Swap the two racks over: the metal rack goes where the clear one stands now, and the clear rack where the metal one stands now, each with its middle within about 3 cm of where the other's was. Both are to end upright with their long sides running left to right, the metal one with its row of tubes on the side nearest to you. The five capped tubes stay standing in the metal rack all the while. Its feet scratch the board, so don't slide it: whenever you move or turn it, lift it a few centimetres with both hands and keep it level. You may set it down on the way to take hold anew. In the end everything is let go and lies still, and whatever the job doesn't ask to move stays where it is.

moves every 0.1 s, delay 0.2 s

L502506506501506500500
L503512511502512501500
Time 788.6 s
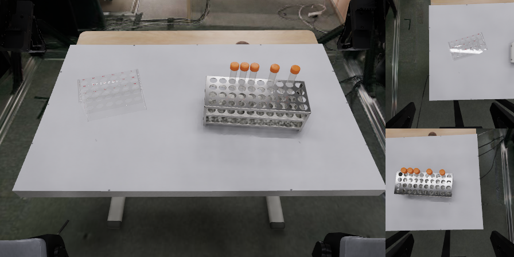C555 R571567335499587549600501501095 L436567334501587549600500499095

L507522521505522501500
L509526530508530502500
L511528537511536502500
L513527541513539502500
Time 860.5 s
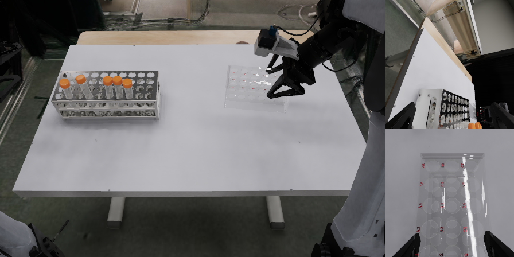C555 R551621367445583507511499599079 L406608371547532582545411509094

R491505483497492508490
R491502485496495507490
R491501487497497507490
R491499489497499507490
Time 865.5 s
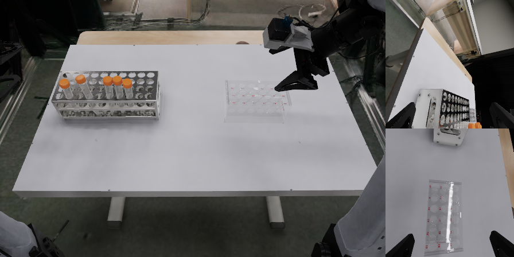C555 R549606363441579518498476597093 L406608371547532582545411509094

done
